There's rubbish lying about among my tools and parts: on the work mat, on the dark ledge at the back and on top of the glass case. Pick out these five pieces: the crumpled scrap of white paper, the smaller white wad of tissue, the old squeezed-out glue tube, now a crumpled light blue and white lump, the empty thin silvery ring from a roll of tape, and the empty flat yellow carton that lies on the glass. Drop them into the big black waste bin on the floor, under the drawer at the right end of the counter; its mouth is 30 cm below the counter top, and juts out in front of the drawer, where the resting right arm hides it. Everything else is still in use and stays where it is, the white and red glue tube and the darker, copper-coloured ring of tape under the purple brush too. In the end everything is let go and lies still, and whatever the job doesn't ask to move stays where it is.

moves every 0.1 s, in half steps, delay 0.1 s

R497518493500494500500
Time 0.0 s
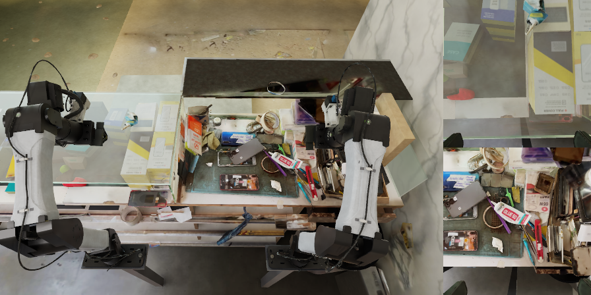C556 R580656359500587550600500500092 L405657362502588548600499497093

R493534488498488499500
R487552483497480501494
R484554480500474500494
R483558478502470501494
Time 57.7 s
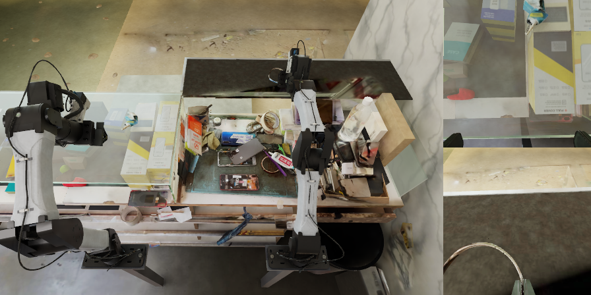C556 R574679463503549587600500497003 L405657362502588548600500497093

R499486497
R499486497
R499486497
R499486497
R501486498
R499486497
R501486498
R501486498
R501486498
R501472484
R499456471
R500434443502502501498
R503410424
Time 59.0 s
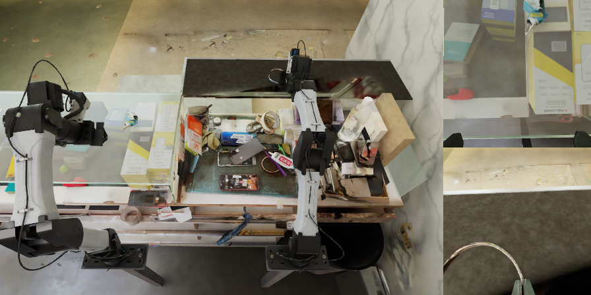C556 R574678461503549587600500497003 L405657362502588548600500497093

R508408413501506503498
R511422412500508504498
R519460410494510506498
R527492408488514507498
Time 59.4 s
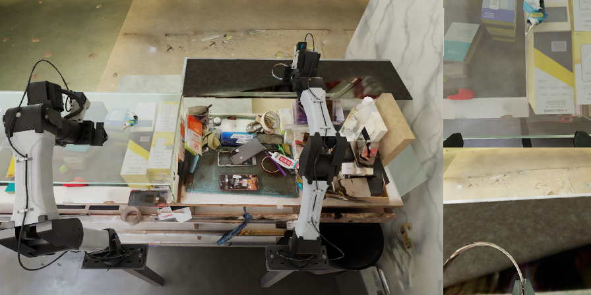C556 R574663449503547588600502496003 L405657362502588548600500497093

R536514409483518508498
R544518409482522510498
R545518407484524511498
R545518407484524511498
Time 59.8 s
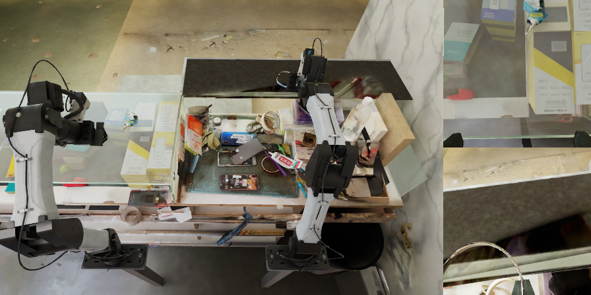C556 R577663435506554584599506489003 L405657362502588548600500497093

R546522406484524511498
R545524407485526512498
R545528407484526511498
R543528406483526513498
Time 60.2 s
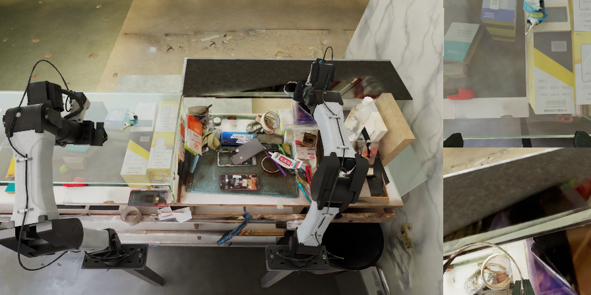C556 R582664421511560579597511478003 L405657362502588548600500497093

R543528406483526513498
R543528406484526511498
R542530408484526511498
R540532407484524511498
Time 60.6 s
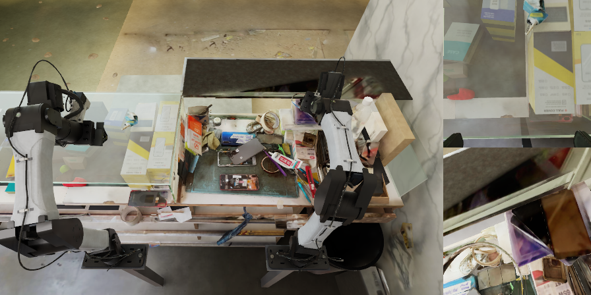C556 R588667407516567572593515466003 L405657362502588548600500497093

R540532407483524513498
R538532406481524512498
R536532409483524513498
R534532410483522513498
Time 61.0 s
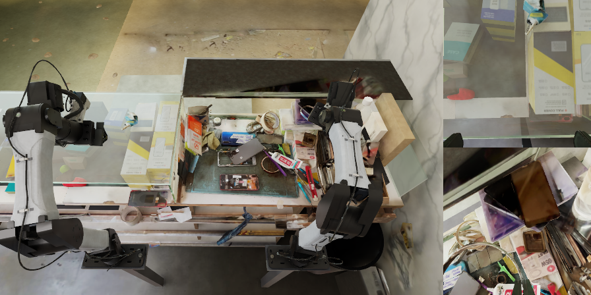C556 R593670392520574564587517454003 L405657362502588548600500497093

R533534407481522514498
R530536408481522514498
R529534409483522515498
R526536410483520515498
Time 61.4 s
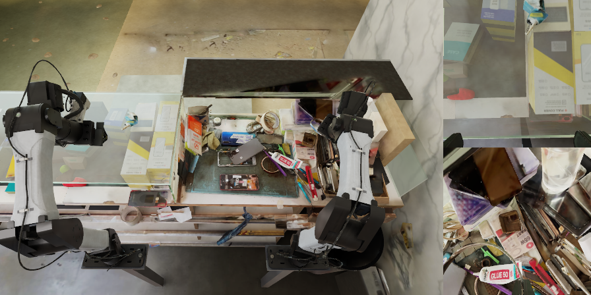C556 R600672378523580555579517441003 L405657362502588548600500497093

R526536410483520515498
R524536411483518515498
R524536411483518515498
R521536411482518517498
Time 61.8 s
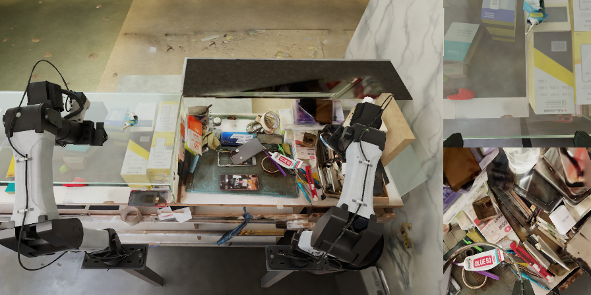C556 R605675364524585546570517431003 L405657362502588548600500497093

R521538411482516517498
R520538413483514515498
R520542413483512515498
R517542414485510516498
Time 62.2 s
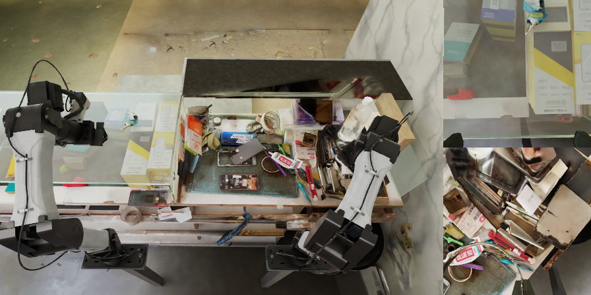C556 R611678350523590537559517421003 L405657362502588548600500497093

R518546416487510517498
R517550418487510517498
R514554421489508517498
R513556423491508518498
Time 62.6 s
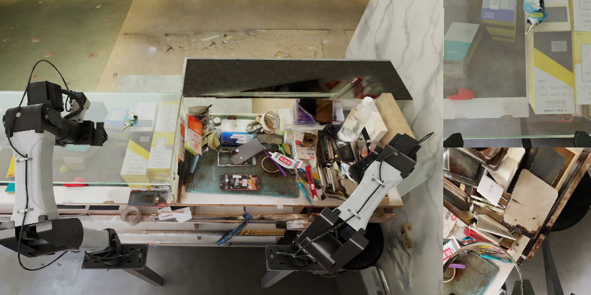C556 R616683337521593529547516413003 L405657362502588548600500497093

R511558427493508519498
R512562429494508520498
R513566435497508519498
R514572440499506521498
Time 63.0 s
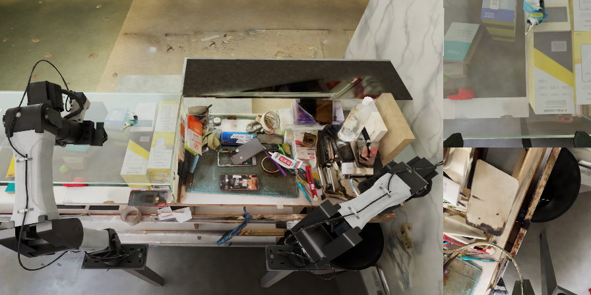C556 R621691324517595524536517408003 L405657362502588548600500497093

R517578447502506520498
R515582450503506521498
R512584455507506523498
R510586459509508523498
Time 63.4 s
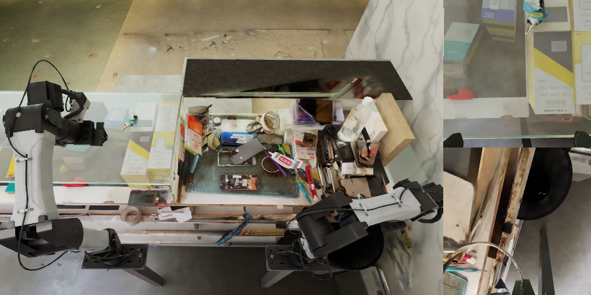C556 R627701314513596523526520405003 L405657362502588548600500497093

R508590465512508522498
R506590468513508520498
R504592474513506520498
R504592479513506520498
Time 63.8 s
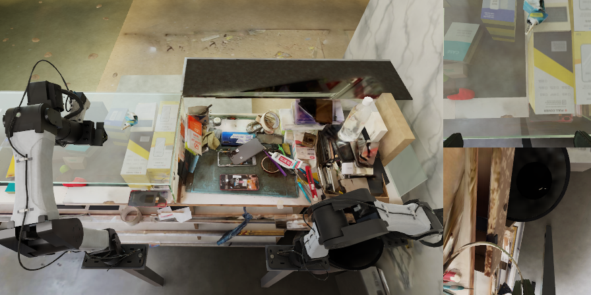C556 R633713307509596527515525404003 L405657362502588548600500497093

R502594482512506519498
R501594484512506519498
R500594488510506518498
R498594492508504517498
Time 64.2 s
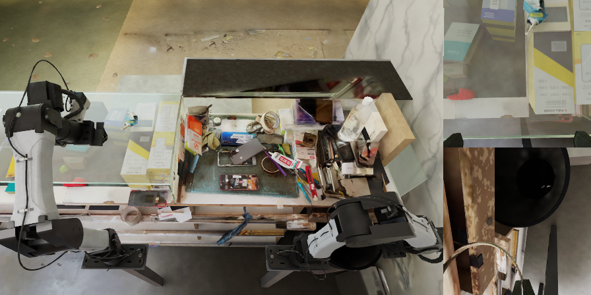C556 R638727303506595530508530405003 L405657362502588548600500497093

R496596495506504516498
R496596495505504515498
R495596497504504517498
R494596498504506517498
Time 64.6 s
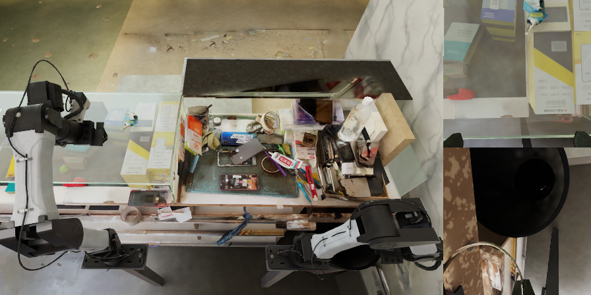C556 R643741302505595531505531405003 L405657362502588548600500497093

R496588500503506514498
R500574500501506510498
R503560499501504510498
R500540500500502507498
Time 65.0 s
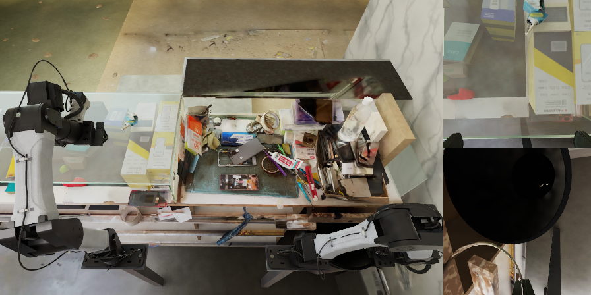C556 R645754302501595531502531405003 L405657362502588548600500497093

R500536500500502507498
R499534502
R497536501498502506498
R493534500498502506498
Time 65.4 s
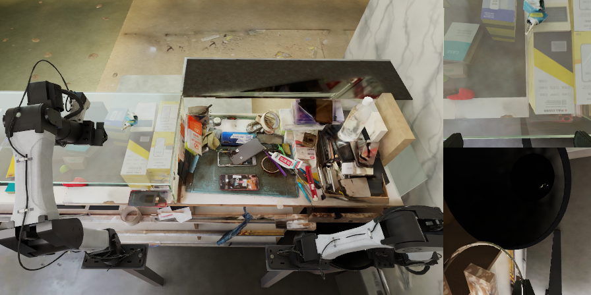C556 R647759302501595531500531405003 L405657362502588548600500497093

R494530498498502506498
R493530500498500506498
R493530500498500506498
R491530499498500506498
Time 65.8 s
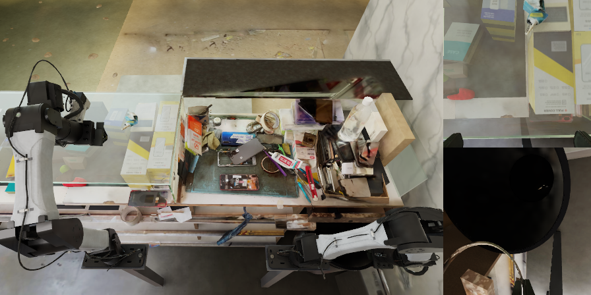C556 R648762302501595531499531405003 L405657362502588548600500497093

R490526501498500506498
R488520500498500506528
R488516500498500506528
R487514501498498506517
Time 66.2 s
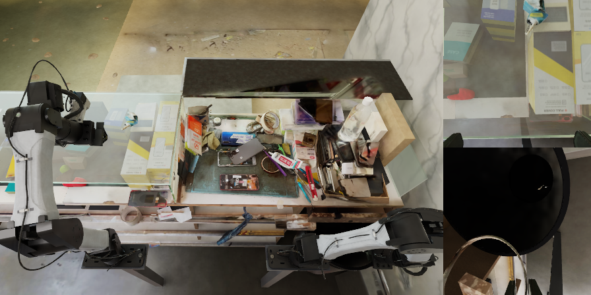C556 R649763302501595531498531405021 L405657362502588548600500497093

R486514500498498506500
R486514500500498507500
R485514502500498507500
R485514502500498507500
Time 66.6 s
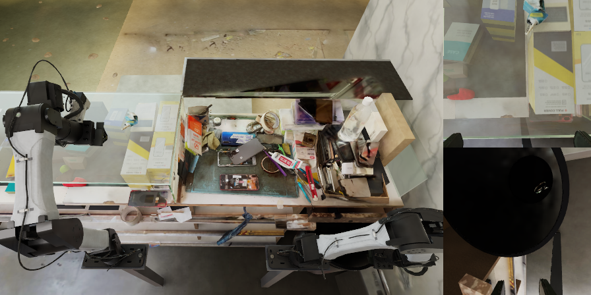C556 R649763302502595530498531405030 L405657362502588548600500497093

R480516502500498507500
R480516502500498507500
R480516502500498507500
R480516502500498507500
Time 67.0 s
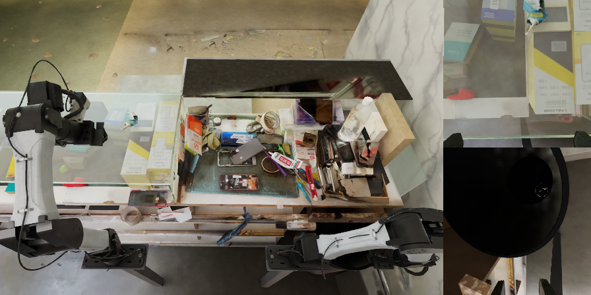C556 R649763302502595530498531405030 L405657362502588548600500497093

R480516502500498507500
R483512501500498507500
R487508501
R490504501
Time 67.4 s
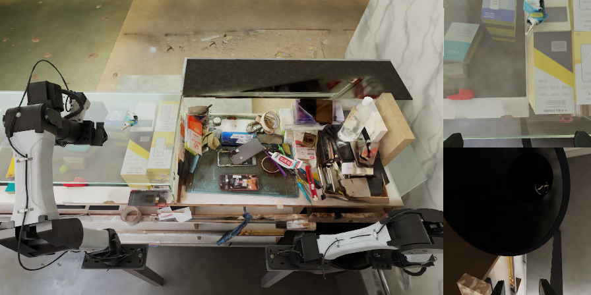C556 R648765302500595531498531405030 L405657362502588548600500497093

R492502502
R492502502
R492502502
R492502502
R493502500
R493502500
R494502501
R494502501
R494500501
R494502501
R494502501
R494502501
R494500501
R494500501
R494500501
R497500501
R496500500 L501512513
R496502500 L503524528
R497500501 L505538544500502500500
R497500501 L510552551
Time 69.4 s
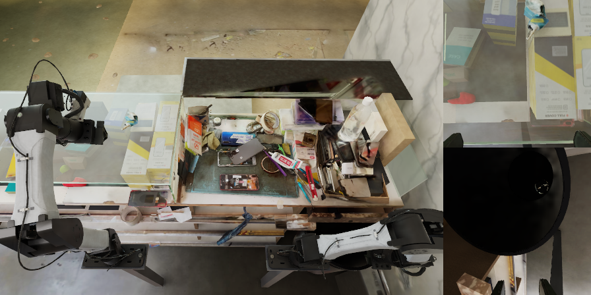C556 R648765302500595531498531405030 L404658365501587550600500497093

R497500501 L512556555496502500500
L513556554498500499500
L515552555498500499494
L516550553498500499494
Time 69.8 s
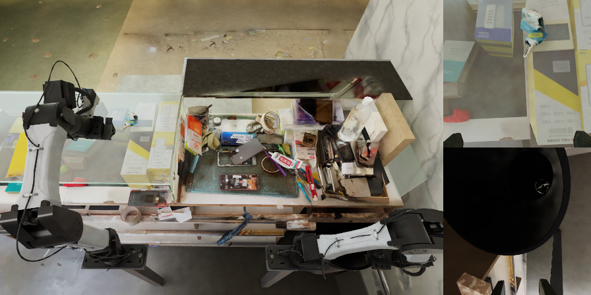C556 R648765302499595531498531405030 L406665375503586552600500495091

L517550558500500500495
L518550557500500500500
L520548558500500500500
L520546558503500499500
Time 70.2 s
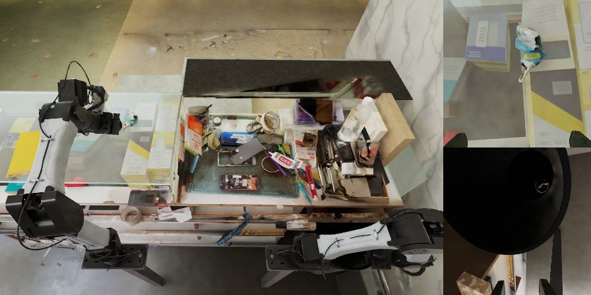C556 R647765302499595531498531405030 L409671385504584555600500493086

L520544555
L519540545500500500500
L518534540500500500500
L513524525
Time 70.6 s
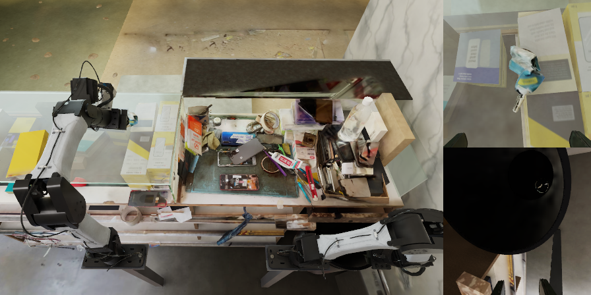C556 R647765302499595531498531405030 L411675395505581558600500492086

L512524519500498500495
L510520521500498500495
L512524519
L512526519497498501500
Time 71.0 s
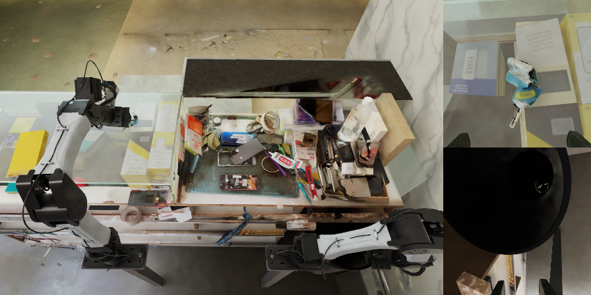C556 R647765302499595531498531405030 L413676398505580560600500492082

L510520521
L509516520500498500500
L509516520500500500500
L508514517
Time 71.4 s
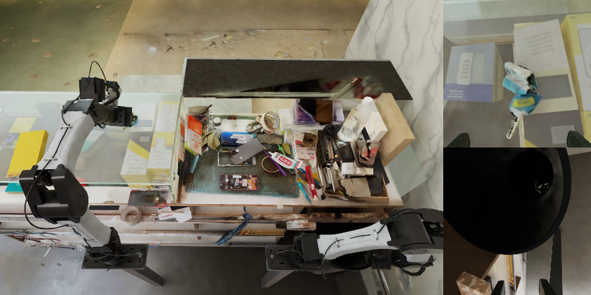C556 R647765302499595531498531405030 L413678401505580560600500492082

L509510513
L509508508
L507506507
L507506507
L507506507
L507506507
L507506507
L505506508
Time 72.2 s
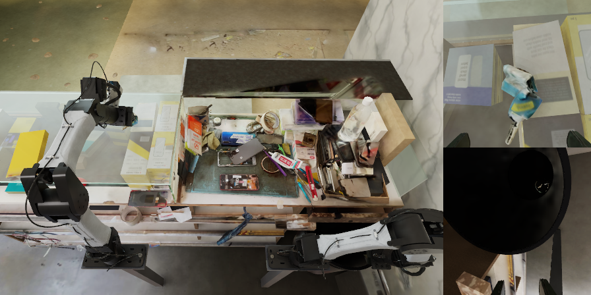C556 R647765302499595531498531405030 L414679402505580560600500491081

L504506505
L500504504
hold
hold
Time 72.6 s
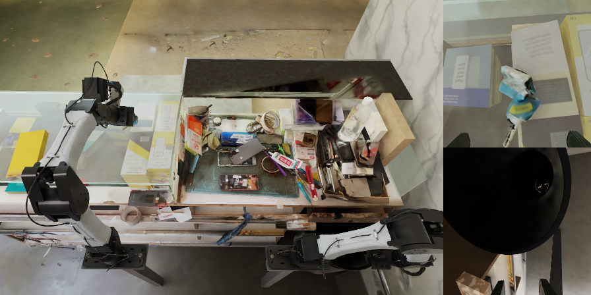C556 R647765302499595531498531405030 L414680402505580560600500491081

hold
hold
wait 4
L503510514502498501500
L504522527502496501500
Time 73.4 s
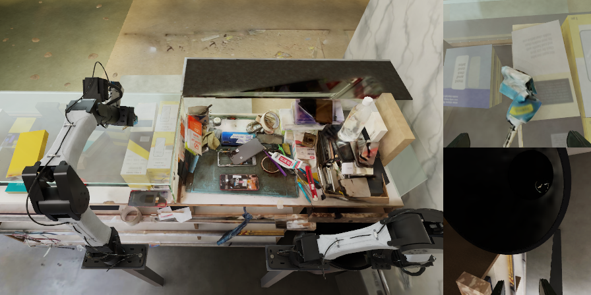C556 R647765302499595531498531405030 L414680403505580560600500492081

L506540535498492499500
L504550538496490500500
L502546534497492501500
L501538529498494499500
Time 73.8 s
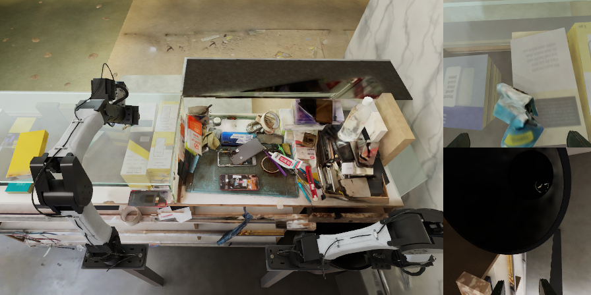C556 R647765302499595531498531405030 L416686409503580560600500494081

L498530522
L498530518
L498530511497498501495
L498530503497498501495
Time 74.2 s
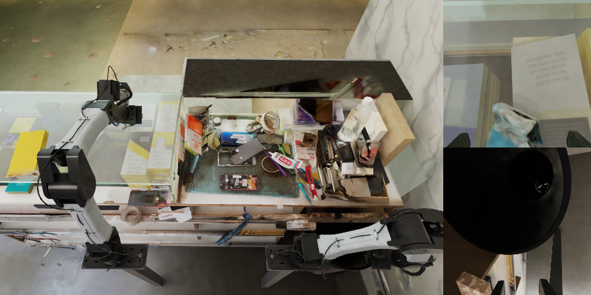C556 R647765302499595531498531405030 L416691414502579561600500496080

L499528497494498501493
L500530493493498500495
L499534490490500501494
L499534490490500501500
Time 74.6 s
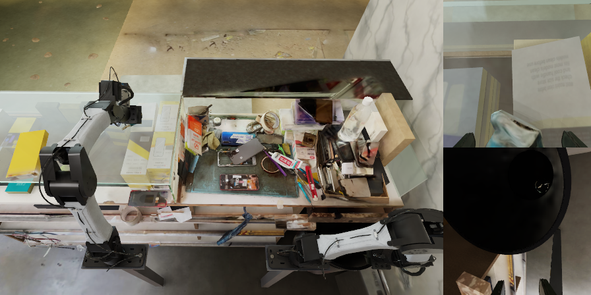C556 R647765302499595531498531405030 L416693415502579561600500497072

L499526490493500500460
L498522489493500500460
L499520487493500500470
L499518487494500501473
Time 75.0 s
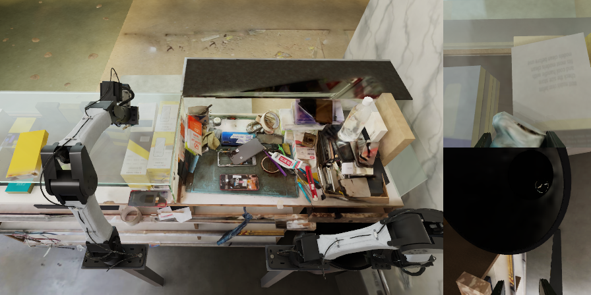C556 R647765302499595531498531405030 L416694416502580560600500497046

L499518487494500501473
L499518487493500500473
L499506490497500501490
L499490490500500500490
L499468487507500500490
L500446486512500500490
L499422483519500500490
L498402480524500499490
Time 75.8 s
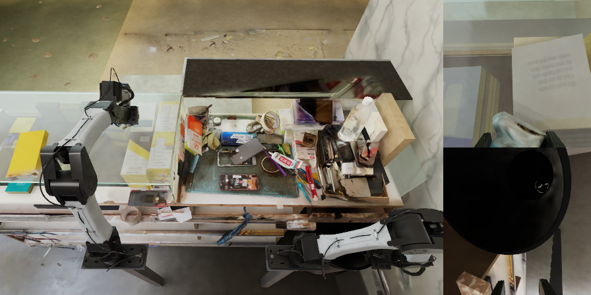C556 R647765302499595531498531405030 L416692415502579562600500497046

L500420481519500500490
L499452483512500500490
L500480486
L499488487
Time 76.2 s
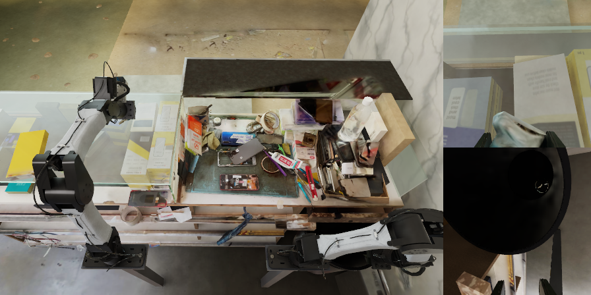C556 R647765302499595531498531405030 L416683415502573568600500497046

L499488487
L499488487
L499488487
L499488487
L499488487
L499486487
L498486492
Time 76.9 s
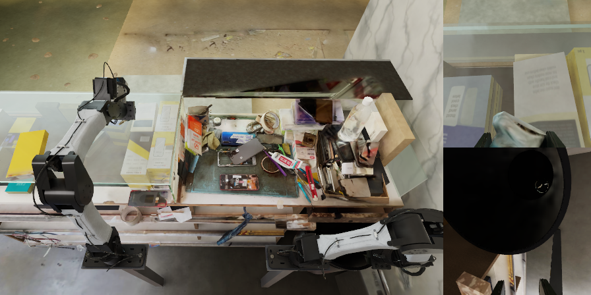C556 R647765302499595531498531405030 L416683414502573568600500497046

L499490494
hold
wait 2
R498488499 L514496497500506500490
R499478497 L527492496500510500490
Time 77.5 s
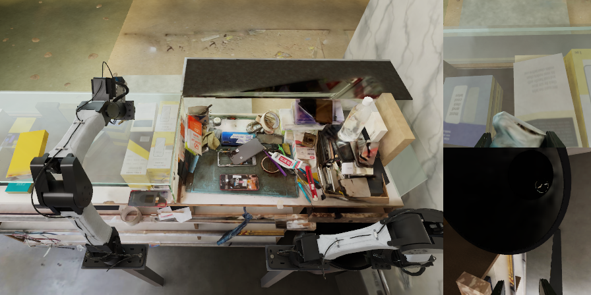C556 R647765302499595531498531405030 L416681413502572569600500497046

R502454497497500498500 L548488495501520498490
R508432495497500493500 L561484494503526499490
R514408497498500489500 L565484491504528498490
R509400501498498489500 L563484490502530497490
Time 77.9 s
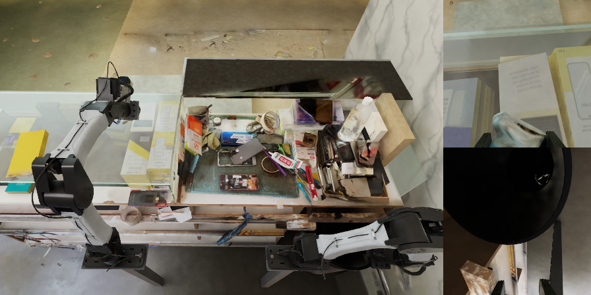C556 R645760302495595530497530405030 L422681413506572569600501490046

R503408502498498489500 L555486492502528497490
R497412508499494490506 L552490493501526498490
R487412513500492493506 L553490491501526498490
R482410517501490491500 L556488490501526498490
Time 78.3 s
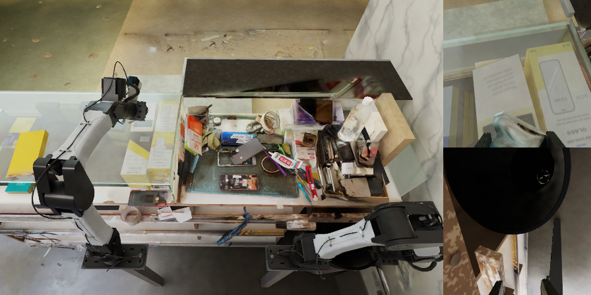C556 R643746303494595530498530405034 L430679412515571569598500479046

R496430514500492488500 L540488492501522498490
R491434518504490490500 L540486492501522498490
R477432525506488494500 L543486492502522497490
R472418532507484493500 L552482493502526497490
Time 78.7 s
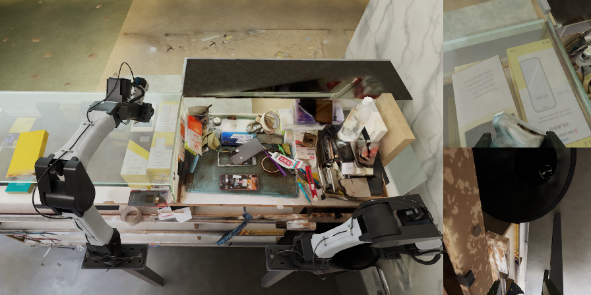C556 R638736305492595530502530405035 L436680410521571567596500470046

R490432527508488488500 L544482495504522498490
R487436532509486489505 L543482496504522498490
R476436537512484493505 L545480496505522496490
R465426544514480492500 L551480494505526496490
